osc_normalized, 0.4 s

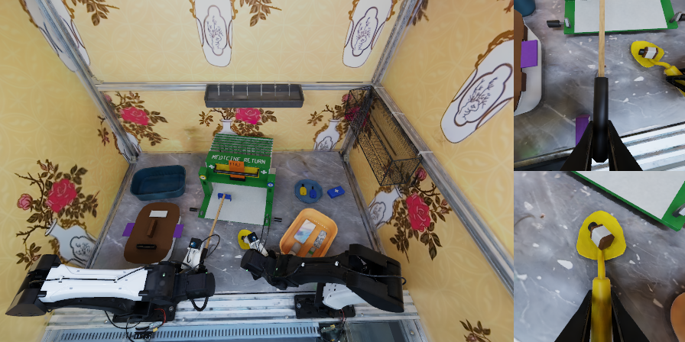R 159 -77 28, 53 25 -81, 45 -89 2, 23. L 107 122 105, 57 -12 -81, -22 -98 -1, 18. Camera -130 -64 895, 64 -2 -77, -2 -100 1

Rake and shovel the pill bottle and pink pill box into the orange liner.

[-0.110, -0.217, 0.444, 0.021, -0.042, -0.320, 1.00, 0.400, -0.152, -0.029, 0.009, 0.008, 0.059, 1.00]
